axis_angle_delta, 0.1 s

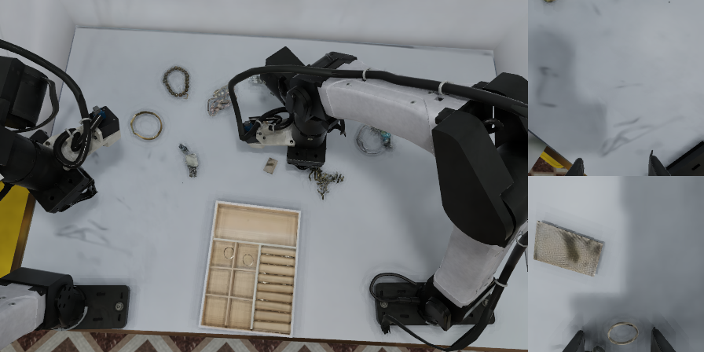R 274 -96 14, -2 -2 -100, 99 -10 -1, 42. L 180 265 132, 11 -11 -99, -71 -70 0, 40. Camera -1 2 702, 32 -3 -95, -1 -100 3

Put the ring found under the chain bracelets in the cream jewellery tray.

right position: 0.0 -0.1 -0.4; rotation: 0.07 -0.17 -0.98 0.9; gripper: 0.8
left position: 0.0 0.0 0.0; gripper: 4.0
